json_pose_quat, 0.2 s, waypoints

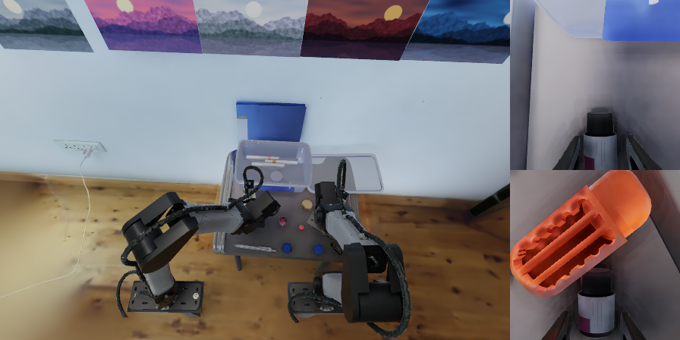R 219 -258 19, 25 -19 -95, -57 -82 1, 42. L 260 -7 18, 50 0 -86, -1 -100 -1, 41. Camera -116 -32 913, 52 1 -85, 1 -100 0
{"right": {"position": [0.219, -0.258, 0.019], "rotation": [0.054, 0.942, -0.295, 0.150], "gripper": 0.042}, "left": {"position": [0.260, -0.007, 0.018], "rotation": [0.001, -0.966, 0.006, -0.260], "gripper": 0.041}}

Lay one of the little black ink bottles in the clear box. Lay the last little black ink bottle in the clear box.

{"right": {"position": [0.219, -0.258, 0.017], "rotation": [0.045, 0.944, -0.292, 0.145], "gripper": 0.036}, "left": {"position": [0.261, -0.006, 0.016], "rotation": [0.000, -0.967, 0.014, -0.256], "gripper": 0.036}}
